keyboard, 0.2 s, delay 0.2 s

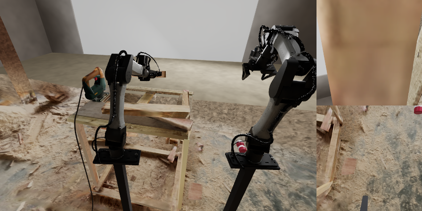R 485 288 765, 3 89 45, 100 -1 -4, 94. L -85 382 1092, 7 39 92, -1 92 -39, 45. Camera 1292, 0 51 86, 100 0 0

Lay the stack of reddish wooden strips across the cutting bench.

L> a2 f22 w23 i4 e2 x45
